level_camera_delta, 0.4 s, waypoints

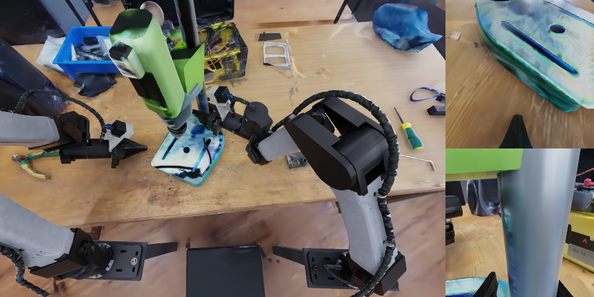R -76 456 356, -88 -6 47, 47 1 88, 48. L -259 536 254, 83 50 24, 30 -5 -95, 0. Camera 557, -1 90 43, 100 1 0

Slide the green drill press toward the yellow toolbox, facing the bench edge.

R537496485493504490515 L522496494503500501500
